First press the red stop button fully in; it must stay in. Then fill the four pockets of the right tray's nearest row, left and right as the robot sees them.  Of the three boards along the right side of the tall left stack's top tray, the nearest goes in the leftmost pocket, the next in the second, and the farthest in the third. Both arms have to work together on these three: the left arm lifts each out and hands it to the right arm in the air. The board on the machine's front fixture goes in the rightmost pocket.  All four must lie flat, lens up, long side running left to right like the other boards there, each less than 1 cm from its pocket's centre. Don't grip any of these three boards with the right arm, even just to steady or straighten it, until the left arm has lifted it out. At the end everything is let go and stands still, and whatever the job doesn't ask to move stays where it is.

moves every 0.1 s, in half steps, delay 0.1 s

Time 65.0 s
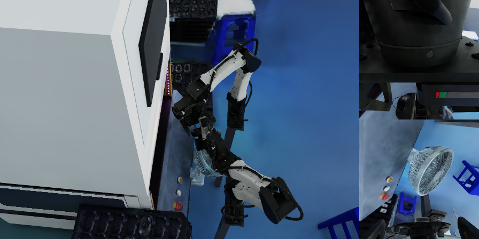C557 R518828446510597480593498536093 L521822445467534588594500535014

L500504500
L500504500498500500490
hold
L500502500500500500504
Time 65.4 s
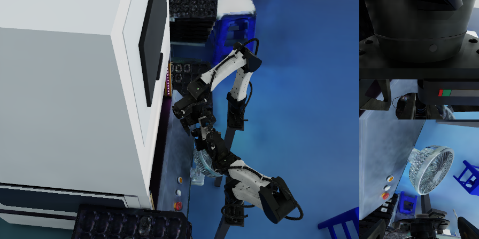C557 R518827446510597480593498536093 L521822445467534588594500535014

L502500498
L502500498500500500490
R500502500500498500469 L500500498
R500502500502498500469 L500500498500500500504
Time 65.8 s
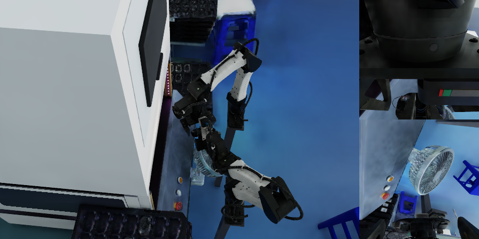C557 R518827446510597480593498536086 L521822445467534588594500535014

R500502500502500500484 L500500500
R500502500500500500494 L500500498
R500502500500500500494 L500500498500500500490
R500502500500500500494
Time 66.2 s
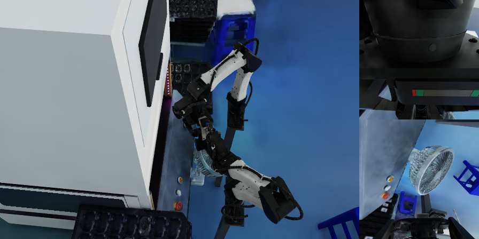C557 R518827446509597480593499536069 L521822445467534588594500535014

R500502500502500500504 L500500500500500500504
L502502500
L502500500500500500490
hold
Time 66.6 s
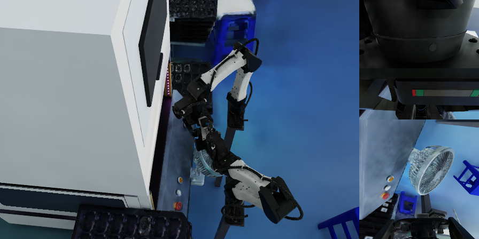C557 R518827446509597480593499536069 L521822445467534588594500535014

L500500500500500500521
L500500500500500500521
L500500500500500500516
hold
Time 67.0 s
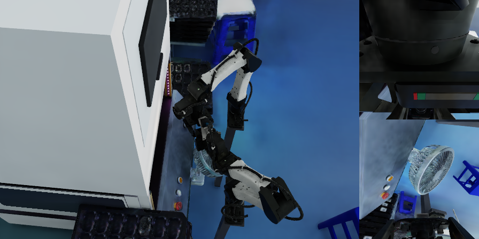C557 R519827445510597480593499537069 L521822445467534588594500535033

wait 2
R490500524 L506500486
R484500544 L512500470
R490506586500492500500 L504496440500494500500
R503512618500482498500 L492500418496490498500
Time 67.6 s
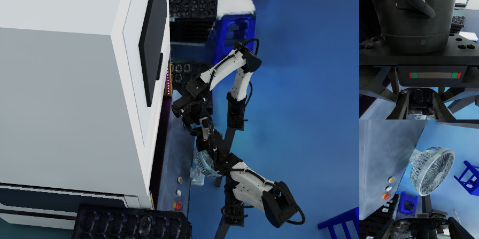C557 R516827448508597479594500535069 L521820442465531588593501536033

R535522650502466496500 L461496402492480496500
R561530666502452494500 L443496400490476492500
R575538670502442492500 L435486400490474490500
R577544668502436492500 L439460404496476494500
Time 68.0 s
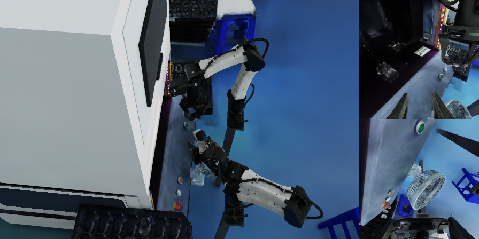C557 R516831475507597479590502543069 L508817422444531577581502558033

R573556664504430492500 L453448400500476498500
R569564662504426492500 L463450394500478498500
R563574658502426492500 L479454388502478498500
R553586656502426492500 L489454386502480496500
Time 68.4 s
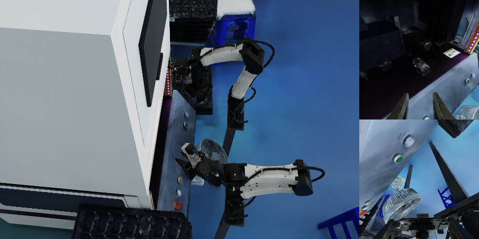C557 R522838498511598482581501559069 L498809403427530562565503576033

R543596654500426494500 L495456388504480498500
R535598654502426498500 L495458390506482498500
R531606650502426498500 L487464392508482500500
R525612650504428500500 L479468390508480502500
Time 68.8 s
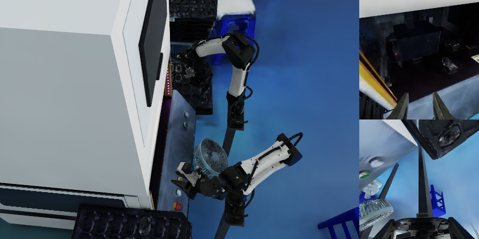C557 R528852522519597484563501577069 L494802379415531542545503589033

R517622644504430502500 L467474386506476504500
R509626644506434504500 L457474380504474508500
R505634636508436504500 L443470376498470512500
R505638630508438502500 L433468370496466514500
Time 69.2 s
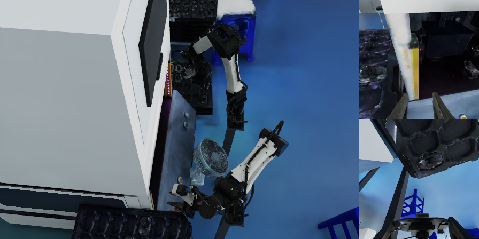C557 R531874544522597489537503593069 L488803357409532526526497596033

R507628616508444502500 L425468384494464512500
R509614604506450500500 L423466398492464512500
R512584580506460500500 L430464426492470512500
R514564560504468498500 L438466448494478512500
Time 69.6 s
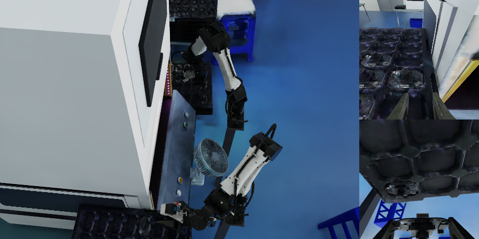C557 R530891558521598495517501599069 L479804343406532512512497599033

R516536530502478496500 L460468464494484512500
R518522512500486494500 L474470474496490510500
R520514500498492494500 L484472482496494508500
R520512498498494494500 L486476488498498506500
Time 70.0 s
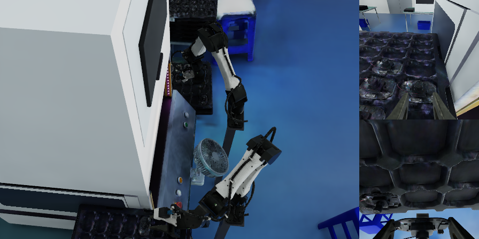C557 R529896563520598500507499600069 L474803339405530504504498600033

R522512496496496492500 L488478492498500506500
R522512494496498492500 L488478492498500506500
R520512494496498494500 L490484494
R516508494 L494490498
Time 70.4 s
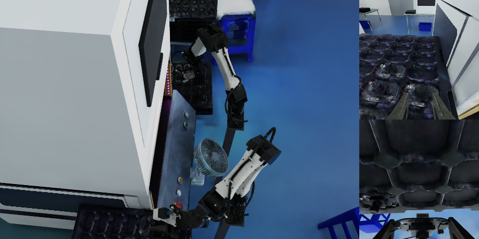C557 R531897564521598500505499600069 L473801338404528503503499600033

R508504496 L496496500
R504502494
R502502494
R502502494
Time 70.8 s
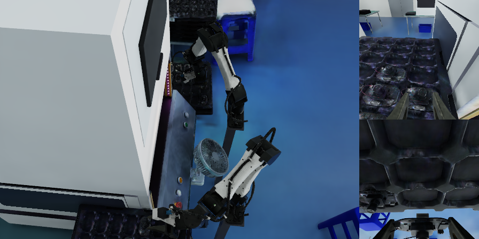C557 R532897564523597499505500600069 L472800338404527503503499600033

R502502494
R502502494
R502502494
R502502494
R502502494
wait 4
R500510502 L488510504500504496500
R504522502 L476520508500508492500
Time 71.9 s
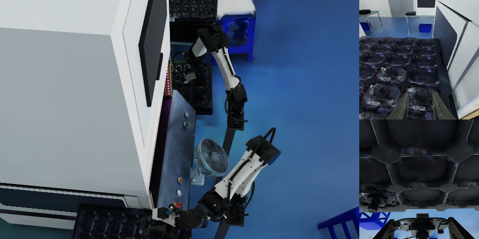C557 R532898563523597499505500600069 L472800338404527504504499600033

R504532504 L472526508498510490500
R504536506 L478528506498508490500
R500530512 L484528504496508490500
R496524516 L486528504498508490500
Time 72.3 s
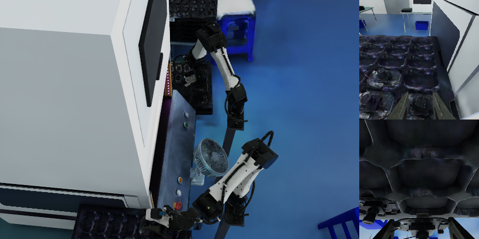C557 R534904561524597497505502600069 L467803339405531508508499600033

R494512520 L494524504498506492500
R492504522506500504500 L500520504500504492500
R490498522506500504500 L506514506500502494500
R490496522506500502500 L506514506500502494500
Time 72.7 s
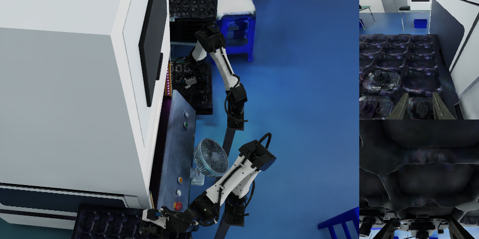C557 R534906561524597497505502600069 L465804339406532509510500600033

R492496520 L506514506500502494500
R492496518 L506514506502502494500
R494496516 L506512506
R498498510 L504510504
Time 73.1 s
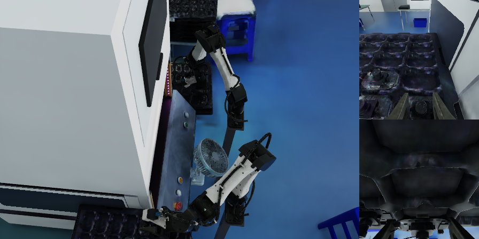C557 R533906563523597498505501600069 L466805339406533510510500599033

R500498506 L502506504
hold
hold
hold
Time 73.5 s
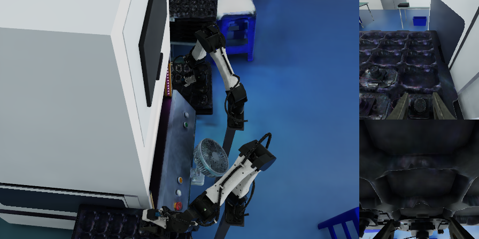C557 R533906564523597499505500600069 L466806339407534510510499599033

hold
R500500498500500500514 L500500500500500500475
R500500498500500500507 L500500500500500500475
L500500500500500500488
L500500500500500500495
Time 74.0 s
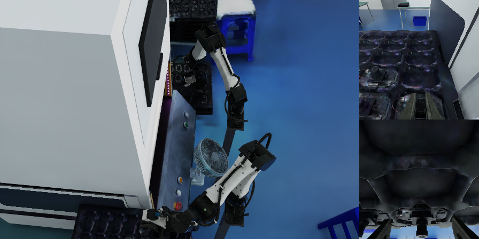C557 R533906564523597499505500600077 L466806339407534510510499599014

L500500500500500500495
L500500500500500500495
hold
R500480498 L500482500
R500458498 L500464500
R500434490498504500500 L508446504500502500490
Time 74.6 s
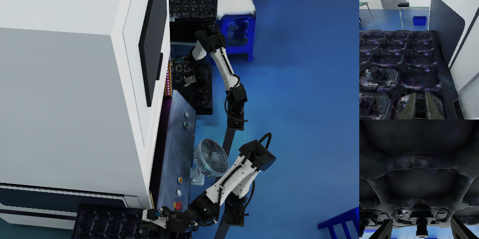C557 R533906564523597499505500600076 L466806339407535510510498599014

R498410482498506500500 L516434508498504502490
R496382454500518500500 L554442524498514504504
R494370426498528500500 L586454540498524504500
R495360392496538500500 L602468583500536502500
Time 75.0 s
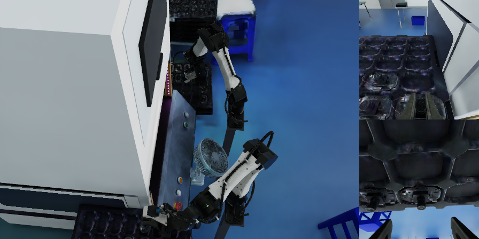C557 R533894562523597501508498600076 L469799340407535512513499599014

R489354376494544500500 L601482627502546502490
R491354362492550500506 L583500670504554500490
R491354356490556500506 L571520688508556498504
R493366340486558500505 L557542694510556494500
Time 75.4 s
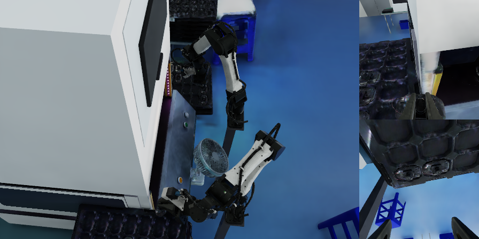C557 R530873549522598501524493597079 L483793357410533528531504595014

R497374328484560500500 L551556682508552492500
R499388314482560498500 L547564670508546492490
R501396310482562496500 L541568656506538492490
R501404308482564494505 L535564644504532496504
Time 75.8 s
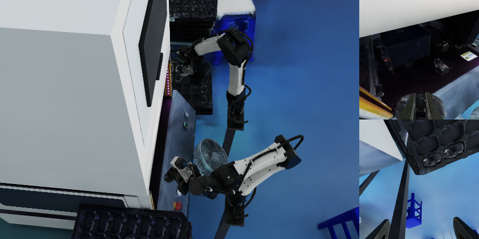C557 R525852526517598497547495588082 L493803394429535561565500576014

R503408308482566492505 L527554636502528502500
R505414310484568492505 L531544626502524506490
R501414312486570492500 L539538622504522508490
R489418316488572494500 L551528614506520510504
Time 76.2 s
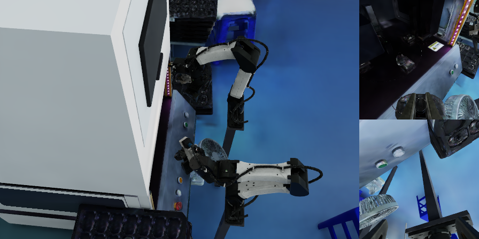C557 R522841502516598491561497579088 L503814417449539576582497557013

R483422320488574494500 L557522612508520512500
R481434322490574494500 L551514598510514512490
R481442326490574492500 L541508588512510510490
R487456346490568490505 L518500564512502508504
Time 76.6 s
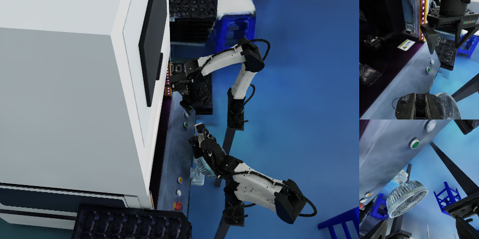C557 R516830472510599486580501561089 L520823439470540587594499534013

R491468366492564490505 L504494548512496508500
R503480390492550492500 L488482526514492510490
R509484400492534496500 L484474512516490510490
R514488416490524498500 L480476504514490508504
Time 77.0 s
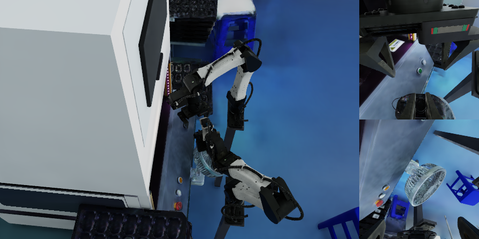C557 R516829456511598485589497545093 L523825444472540587595499531013

R514488426490518500500 L484482502512492504500
R510486446490514500500 L488486502510492504490
R504486464490512500500 L488488500508492504490
R500486474490508500500 L490490500508494502504
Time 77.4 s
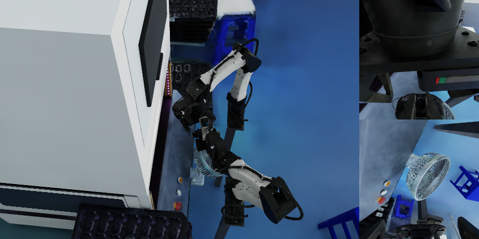C557 R518829448510598484592497539093 L522824445469537588594500533013

R500486478490506500500 L494490502506496502500
R500486478490504500500 L496492502504498502490
R500486478490504500500 L498496500
R500488480492502500500 L500500500500500500504
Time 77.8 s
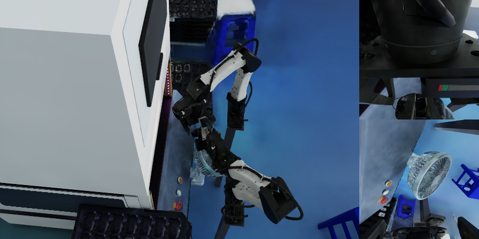C557 R518828447509598483593498537093 L521822445467534588594500535013

R502492486494500500500
R502496492
L502504500498502500490
hold
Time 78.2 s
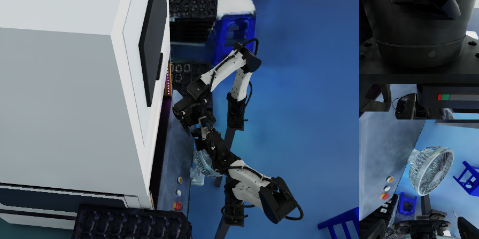C557 R518827445509598480593498536093 L521822445467534588594500535014

L502502500498502500504
hold
hold
L500502498498500500490
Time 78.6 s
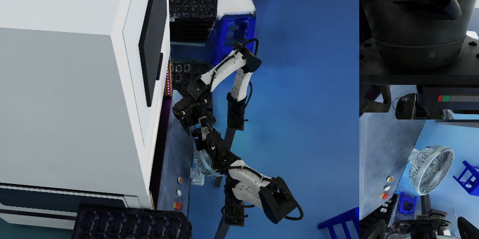C557 R518827445510598480593498536093 L521822445467534588594500535014

R500498502500500500469 L500502498
R500498502500500500469 L500502498498500500504
R500498502500500500484
R500498502500500500494 L500502498498500500490
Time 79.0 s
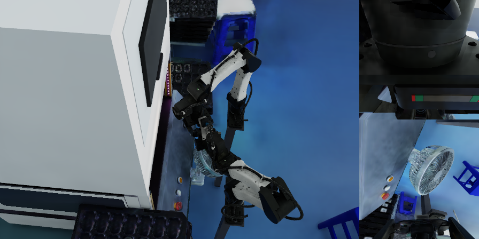C557 R518827445509598480593498536069 L521822445467534588594500535013

R500498502500500500494 L500502498
R500498502500500500494 L500502500500500500504
R500500502500500500504
L500502500500500500490
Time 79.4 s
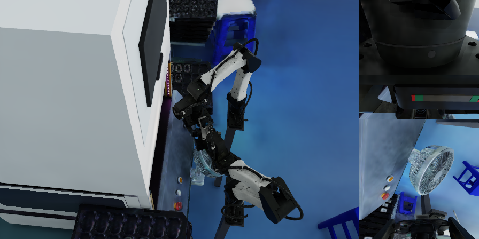C557 R518827445509598480593498536069 L521822445467534588594500535014

L500502500
L500502500500500500504
L500502500
L500502500500500500521
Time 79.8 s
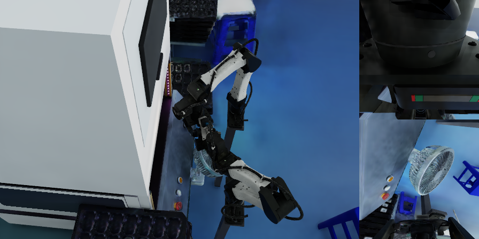C557 R518827445509598480593498536069 L521822445467534588594500535013

L500502500500500500520
L502502500500500498512
L500502500
hold
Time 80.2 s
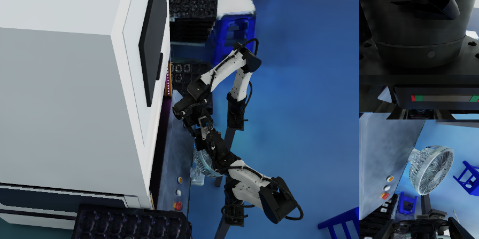C557 R518827445509598480593498536069 L521822445467534588594500535032

hold
R494500518 L506502490
R488500538 L508502482
R490504576500494500500 L514500466
R501508606500486500500 L514496456
R531520636502472496500 L508494444496494498500
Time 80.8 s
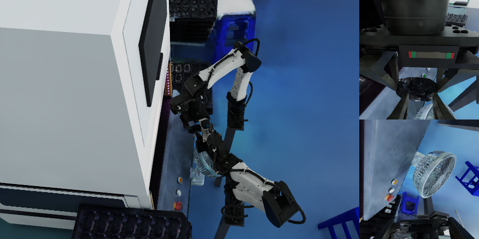C557 R514827452507597479594501535069 L521822442465533588593500536032

R557532652504460492500 L504496440490488494500
R569540658504450492500 L488492432486478488500
R571542658504444492500 L472480428484470486500
R567546656504440492500 L460460424486464488500
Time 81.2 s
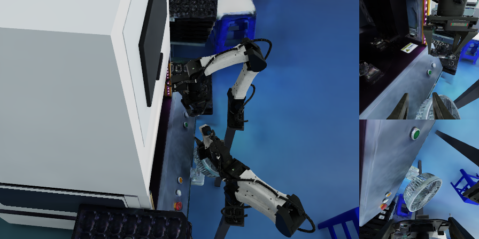C557 R518831479508597479590502544069 L519819431455535582588500548032

R563550656504438492500 L460458426486462488500
R559558656504434492500 L466464430486466490500
R557566654504434488500 L470468436486468490500
R551574652504432488500 L474476446488472492500
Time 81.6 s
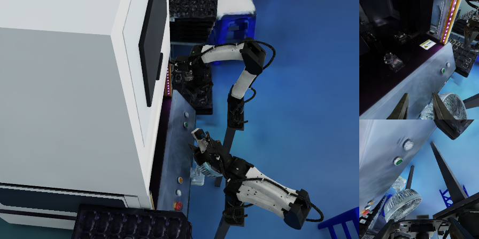C557 R522836501509598480582504557069 L513813422444541572578498562032

R543576656504432492500 L478480454488476492500
R535576660506434496500 L484484464490482494500
R529572664506434498500 L486482470492484496500
R519572668508436500500 L492482480496490500500
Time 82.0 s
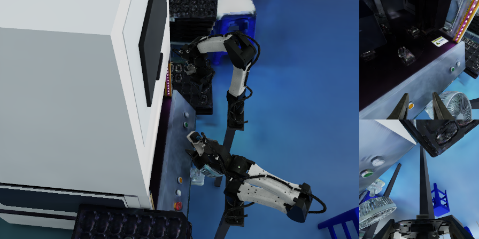C557 R529847524517597481568503574069 L509811416438547563571498571032

R517578668510438500500 L494482486498494502500
R519592658508440496500 L496482490
R519602650508442496500 L496480494
R515616638506444494500 L498480496
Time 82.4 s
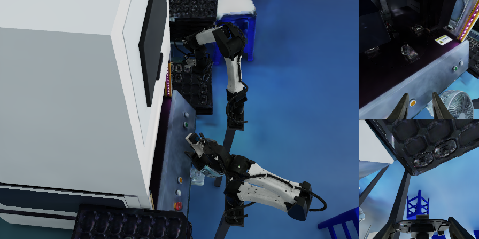C557 R530859548518597486549503587069 L509811414437549560569498573032

R513624632506446494500 L498480496
R511632624506448494500 L498482496
R513634618506450494500 L498490496
R515622604506454494500 L498496498
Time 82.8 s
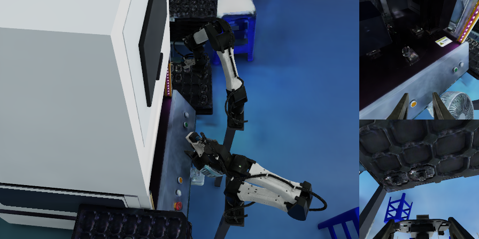C557 R530878567520598491528503596069 L508809414436548560568499573032

R515610592506458494500
R518584568504466494500
R516566550502474492500
R518542526502482492500
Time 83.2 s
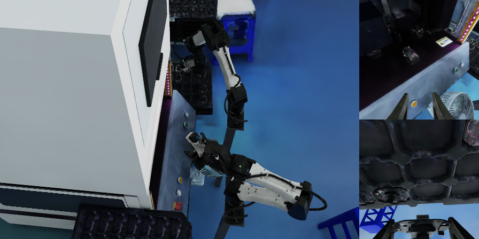C557 R530893580519598497511501599069 L508809413436548560568499573032

R520530510500488490500
R522524498498494490500
R522524496498496490500
R522524496498498490500
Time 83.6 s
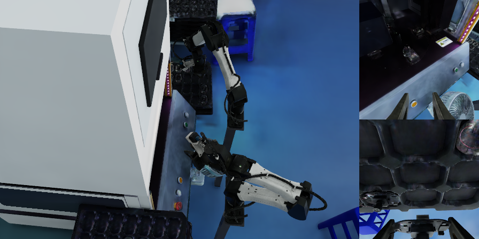C557 R530895583519598499506500600069 L508809413436548560568499573032

R522524494498498490500
R520520494498498490500
R514512498500498494500
R508504500
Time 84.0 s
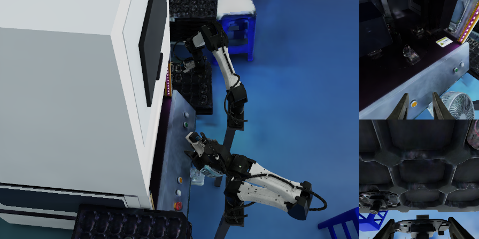C557 R532897582523597499505500600069 L508809413436548560568499573032

hold
R502502496
R502502494
R500502494
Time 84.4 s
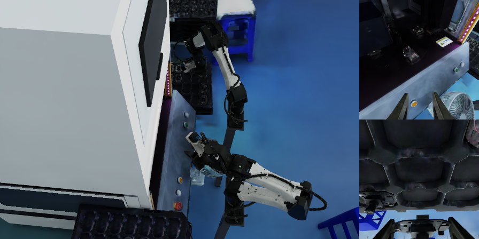C557 R532897583523597500505499600069 L508809413436548560568499573032

R502502492
R502502492
R502500492
R500500496
hold
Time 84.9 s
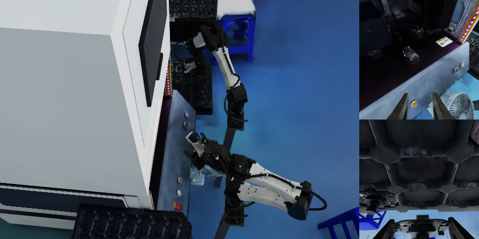C557 R533898582523597499505500600069 L508809413436548560568499573032

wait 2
R502514502
R504532504
R504544504
R504550504
R500532508
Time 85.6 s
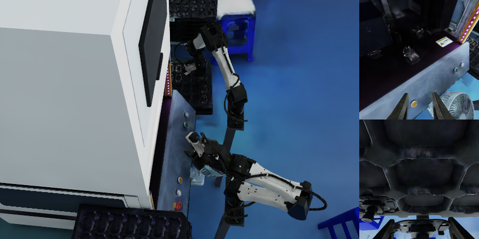C557 R534902581524597498505501600069 L508809413436548560568499573032

R494514516
R492502520
R492500520
R494500518
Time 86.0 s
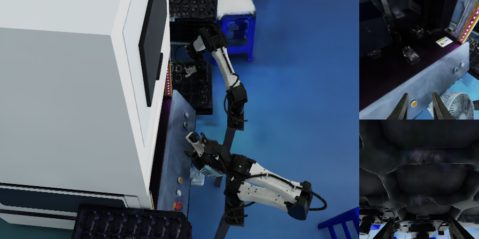C557 R534905581524597497505502600069 L508809413436548560568499573032

R494500516
R496500512
R498502506
hold
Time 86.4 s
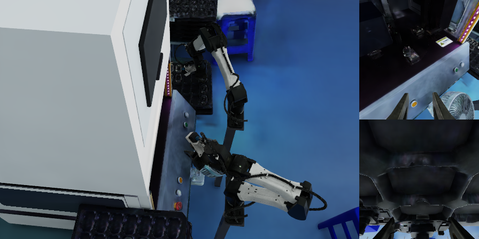C557 R533905583523597499505500600069 L508809413436548560568499573032

hold
hold
hold
hold
R500500498498500500514
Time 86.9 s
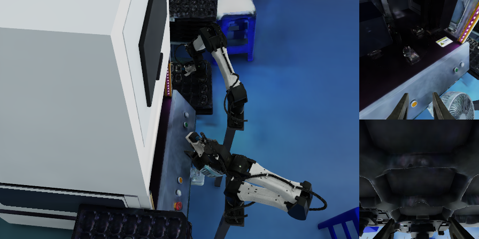C557 R533905583523597499504500600069 L508809413436548560568499573032

R500500498498500500507
hold
R502500494
R502500494
